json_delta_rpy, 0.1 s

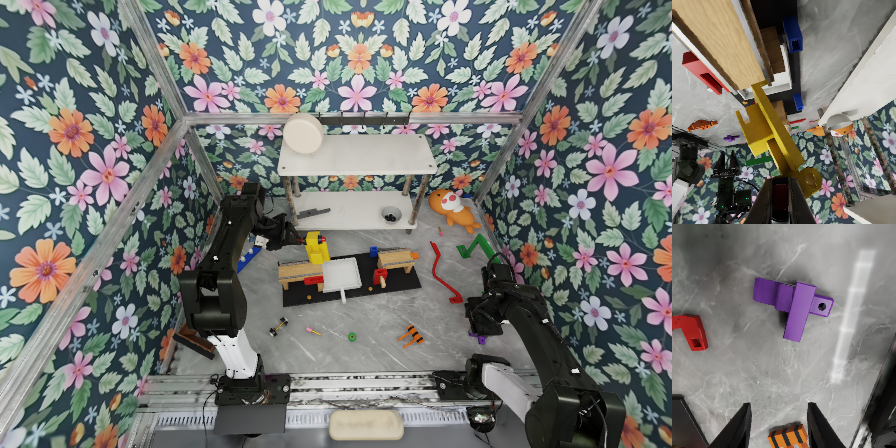R 150 -326 90, 10 1 -100, -99 -3 -10, 39. L 367 190 220, 13 -66 -74, 98 -2 19, 13. Camera -125 84 908, 63 -1 -78, -2 -100 0

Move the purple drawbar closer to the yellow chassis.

{"right": {"position": {"x": -0.5, "y": -2.2, "z": -1.7}, "rotation": {"roll": 0.3, "pitch": 0.4, "yaw": -0.9}}, "left": {"grip": 0.00}}
